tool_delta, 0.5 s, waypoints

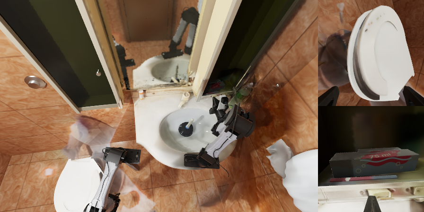R 366 817 481, -17 6 98, 99 0 17, 0. L -395 1266 -116, -74 67 -4, -63 -68 36, 90. Camera 931, 2 89 46, 100 -2 0

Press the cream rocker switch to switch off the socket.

R497503502499498502501 L500500500500500500499
